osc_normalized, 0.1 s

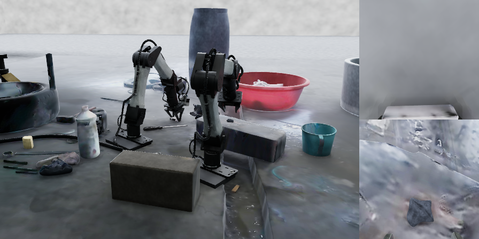R 272 -128 166, 48 22 -85, 44 -90 2, 48. L 364 292 15, 22 -2 -97, -10 -100 0, 52. Camera -885 -864 558, 71 64 -31, 67 -74 0

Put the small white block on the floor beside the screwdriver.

[0.000, 0.000, 0.000, 0.000, 0.000, 0.000, -0.03, 0.000, 0.000, 0.000, 0.000, 0.000, 0.000, 0.15]
